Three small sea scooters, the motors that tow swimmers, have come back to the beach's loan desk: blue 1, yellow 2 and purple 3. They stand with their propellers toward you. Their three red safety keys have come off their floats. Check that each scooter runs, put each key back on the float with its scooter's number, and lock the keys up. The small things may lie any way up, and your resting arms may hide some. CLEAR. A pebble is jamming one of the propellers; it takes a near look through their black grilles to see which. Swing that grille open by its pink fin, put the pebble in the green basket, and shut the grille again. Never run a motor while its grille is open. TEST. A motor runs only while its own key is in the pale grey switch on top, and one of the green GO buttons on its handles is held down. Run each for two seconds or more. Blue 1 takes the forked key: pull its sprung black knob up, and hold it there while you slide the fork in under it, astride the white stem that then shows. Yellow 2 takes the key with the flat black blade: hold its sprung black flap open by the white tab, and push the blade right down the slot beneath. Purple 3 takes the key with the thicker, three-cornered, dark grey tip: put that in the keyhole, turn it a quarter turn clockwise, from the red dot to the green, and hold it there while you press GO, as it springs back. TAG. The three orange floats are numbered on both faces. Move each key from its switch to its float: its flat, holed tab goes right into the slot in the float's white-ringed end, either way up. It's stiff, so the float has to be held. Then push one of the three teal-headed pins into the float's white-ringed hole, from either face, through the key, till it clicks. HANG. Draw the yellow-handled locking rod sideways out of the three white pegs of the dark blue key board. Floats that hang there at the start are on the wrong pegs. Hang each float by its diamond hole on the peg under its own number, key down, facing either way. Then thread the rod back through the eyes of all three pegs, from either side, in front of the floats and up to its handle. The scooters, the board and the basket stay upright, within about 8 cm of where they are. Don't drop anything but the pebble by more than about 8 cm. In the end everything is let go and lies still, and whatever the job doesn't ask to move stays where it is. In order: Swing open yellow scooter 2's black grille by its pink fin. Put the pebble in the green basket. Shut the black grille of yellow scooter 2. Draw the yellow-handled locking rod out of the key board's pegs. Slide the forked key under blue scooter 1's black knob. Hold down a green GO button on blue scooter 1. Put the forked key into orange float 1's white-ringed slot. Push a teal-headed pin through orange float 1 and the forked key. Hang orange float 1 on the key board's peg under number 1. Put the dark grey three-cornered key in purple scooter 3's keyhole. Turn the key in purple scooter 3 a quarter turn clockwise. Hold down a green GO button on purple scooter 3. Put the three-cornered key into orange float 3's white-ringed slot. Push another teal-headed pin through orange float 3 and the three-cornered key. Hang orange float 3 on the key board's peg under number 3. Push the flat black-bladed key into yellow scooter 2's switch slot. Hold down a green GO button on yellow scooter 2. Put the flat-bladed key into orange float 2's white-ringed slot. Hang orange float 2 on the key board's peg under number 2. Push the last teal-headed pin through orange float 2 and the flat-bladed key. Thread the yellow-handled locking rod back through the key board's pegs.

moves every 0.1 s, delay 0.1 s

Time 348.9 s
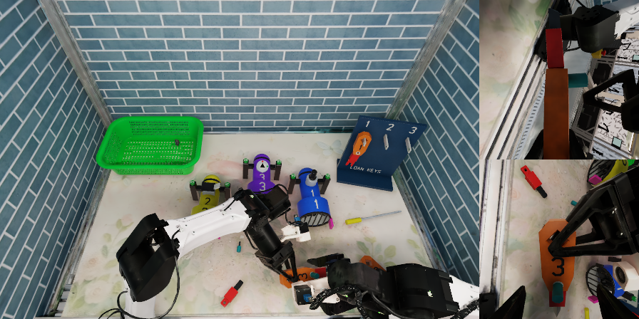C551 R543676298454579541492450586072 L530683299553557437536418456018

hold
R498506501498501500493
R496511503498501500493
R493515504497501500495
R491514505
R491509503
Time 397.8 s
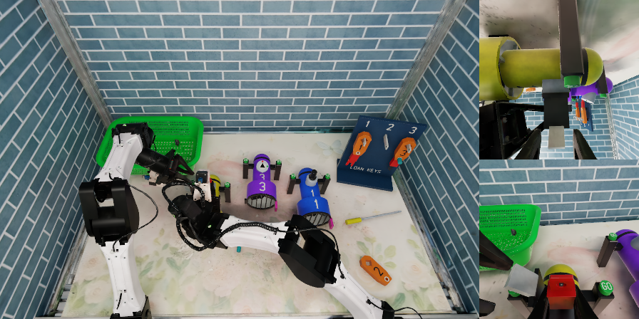C551 R473689373509523597600501491023 L459683377576564493511499599030

L493490486506511509500
L496490482508513513500
L497490482511514516500
L498488485513514517500
L499494489514514518500
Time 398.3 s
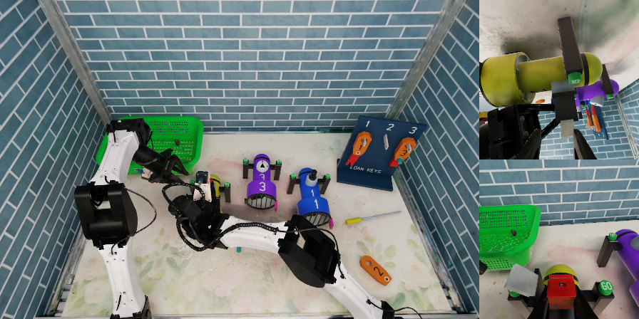C551 R473689373509522597600502491024 L456680374566575492523490597030

L498503495514513518500
L498512503515513519500
L498516510517512519500
L499518516519512518500
L499519520520512517500
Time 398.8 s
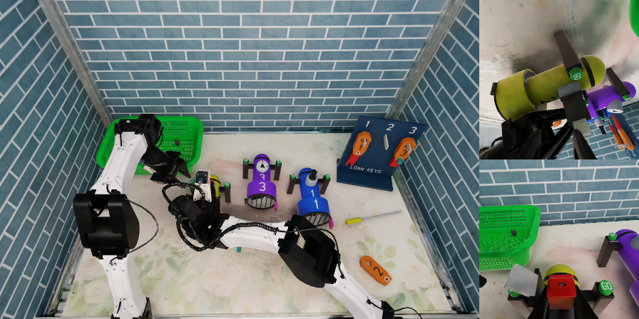C551 R473689373509522597600502491024 L457681372547588497542480589030

L498513519516509513500
L499511520515508511500
L499509519514507510500
L500509516513507510500
L501507515512507509500
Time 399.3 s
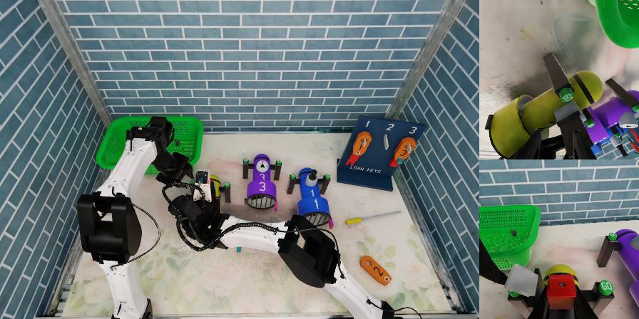C551 R473689373509522597600502491024 L458687375534594507554474580030

L500504515512507508500
L500503515512507508500
L500503515512507509500
L501502515512508509500
L501501513510506507500
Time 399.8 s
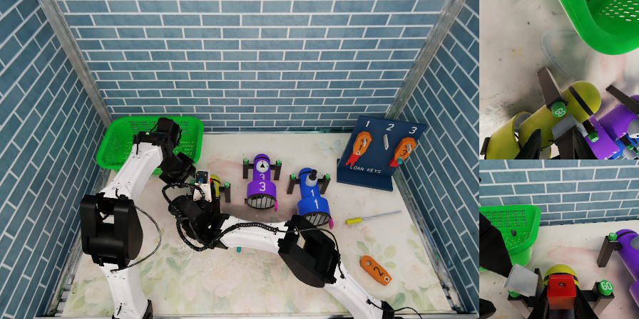C551 R473689373509522597600502491024 L458690379525595516562471573030

L501500509507505505500
L501499506505503503500
L501499504503503502500
L501498504503502501500
L501498503503502501500
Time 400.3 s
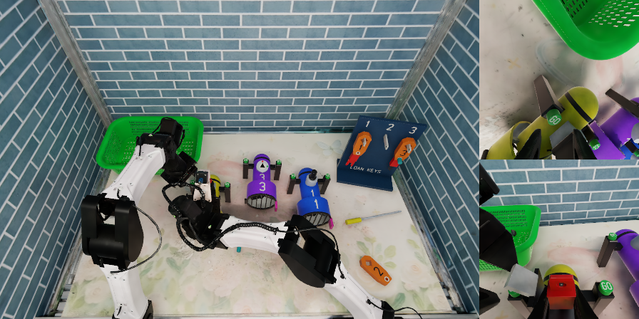C551 R473689373509522597600502491024 L458690380522596520566470569030

L501498503
L500499502
hold
hold
hold
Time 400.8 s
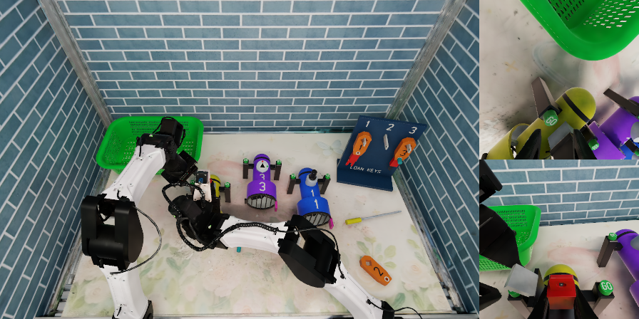C551 R473689373509522597600502491024 L459690381521595522567469567030

hold
L501502500499500499470
L503504500499501499470
L503506500499501499489
L503509500
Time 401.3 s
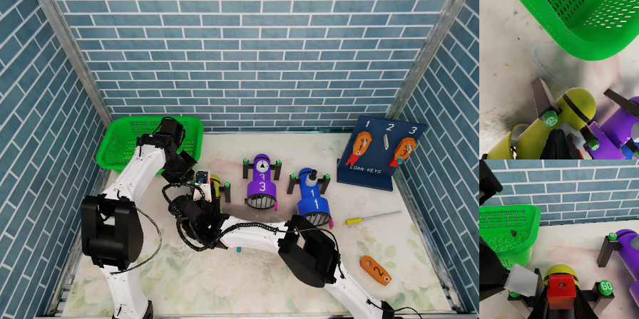C551 R473689373509522597600502491024 L459690381521595522567469567000

L503511500
L502511500
L502510501
L502510501
L501514500499500500500
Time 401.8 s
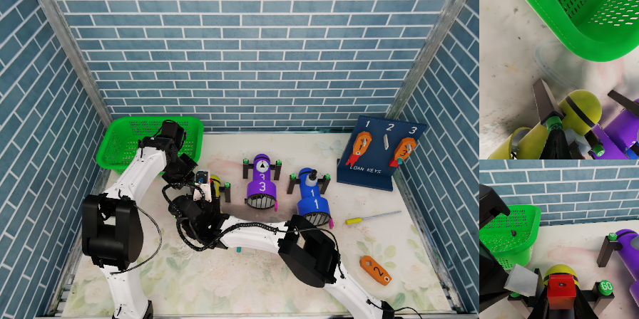C551 R473689373509522597600502491023 L459693381521595522568470567000

L500517498497500500500
L501515498
L500516495495500500500
L500518493494500501500
L500518493494500501500
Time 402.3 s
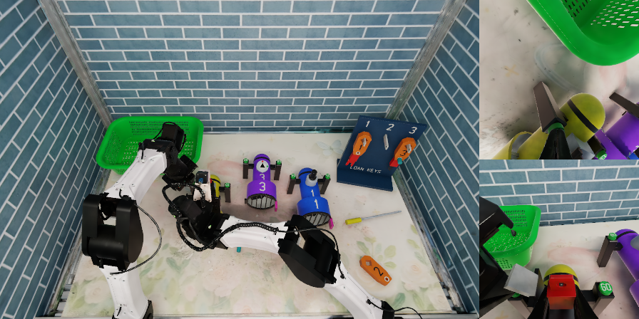C551 R473689373509522597600502491023 L458695381521595523568469567000

L500517493494500500500
L501516493494500500500
L502513494495500499500
L503509496496500499500
L504507498497501499500
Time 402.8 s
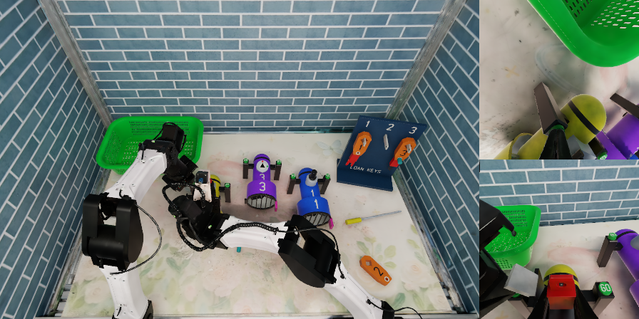C551 R473689373509522597600502491023 L458695381520595523568469567000

L504505499498501498500
L504505499
L504505499
L504505499
L503506499
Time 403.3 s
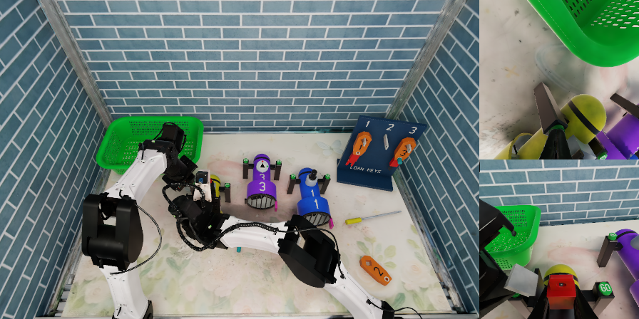C551 R473689373509522597600502491023 L458695381520595523568469567000

L503505499
L503505499
L503505499
L503505499
L503505499
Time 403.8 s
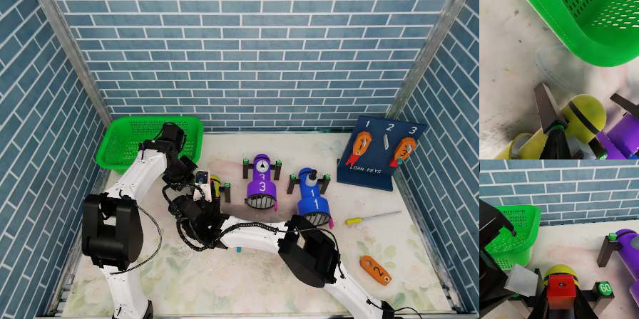C551 R473689373509522597600502491023 L458695381520595523568469567000

L503505499
L503505499
L502505499
L502504499
L502504499
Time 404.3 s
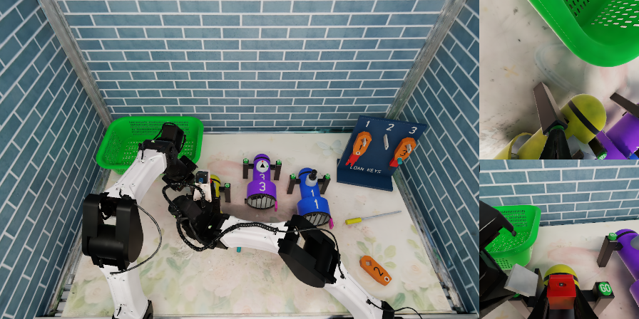C551 R473689373509522597600502491023 L458695381521595522567469567000

L502504499
L502504499
L502504499
L502504499
L502504499
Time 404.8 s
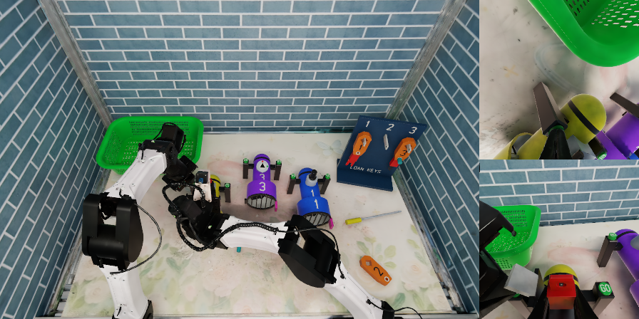C551 R473689373509522597600502491023 L458695381521595522567469567000

L502504499
L502504499
L502504499
L502504499
L502504499
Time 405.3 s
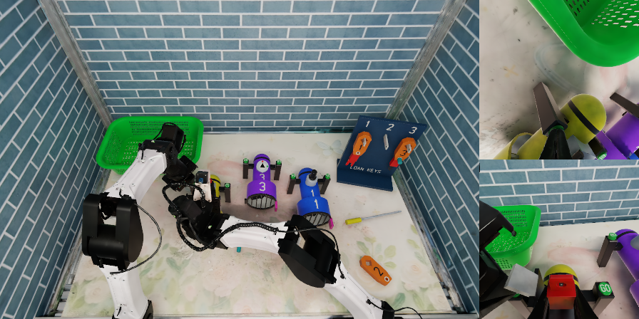C551 R473689373509522597600502491023 L458695381521595522567469567000

L502504499
L502504499
L502504499
L502504499
L502504499
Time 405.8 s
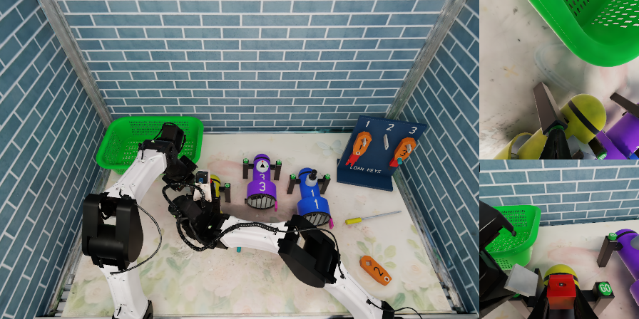C551 R473689373509522597600502491023 L458695381521595522567469567000

L502504499
L502504499
L502504499
L502504499
L502504499
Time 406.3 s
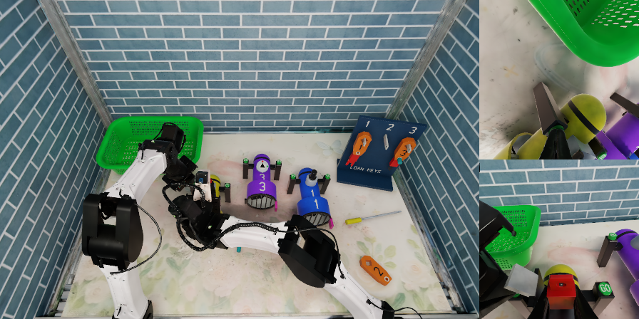C551 R473689373509522597600502491024 L458695381521595522567469567000

L502504499
L502504499
L502504499
L502504499
L502504499
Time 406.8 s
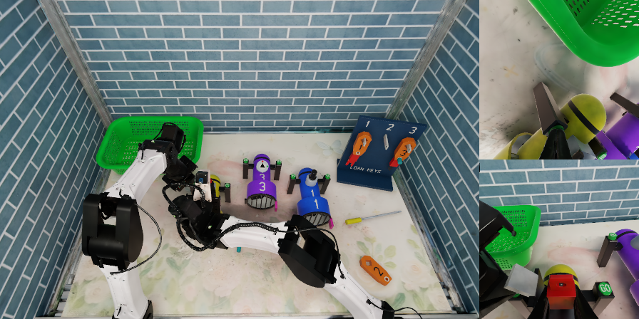C551 R473689373509522597600502491024 L458695381521595522567469567000

L502504499
L502504499
L502504499
L502504499
L502504499
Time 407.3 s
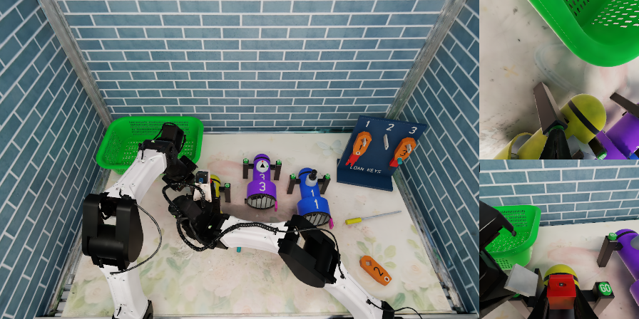C551 R473689373509522597600502491024 L458695381521595522567469567000

L502504499
L502504499
L502504499
L502504499
L502504499
L502504499
L502504499
L502504499
L502504499
L502504499
L502504499
L502504499
L502504499
L502504499
L502504499
L502504499
L502504499
L502504499
L502504499
L502504499
L502504499
L502504499
L502504499
L502504499
L502504499
L502504499
L502504499
L502504499
L502504499
L502504499
L502504499
L502504499
L502504499
L502504499
L502504499
L502504499
L502504499
L502504499
L502492499
L501480500
L502467499500500500500
L502459496501500500500
L501449490504501500500
L501440485507502499500
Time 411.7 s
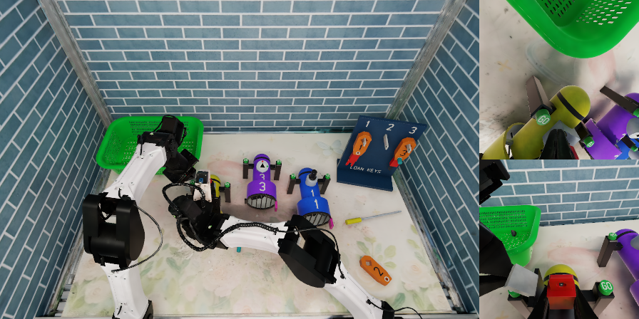C551 R473689373509522597600502491024 L461688382524594522568467566000

L502428478512504498500
L503416473516505498500
L501430479515504499500
L501432476515504498500
L501436472515505498500
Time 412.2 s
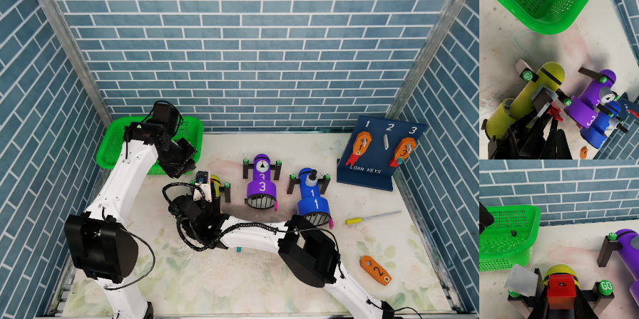C551 R473689373509522597600502491024 L464667376531590531570457557000

L502430464516506497500
L503420459520507497500
L500436468517505498500
L500441464516506498500
L500445461515506498500
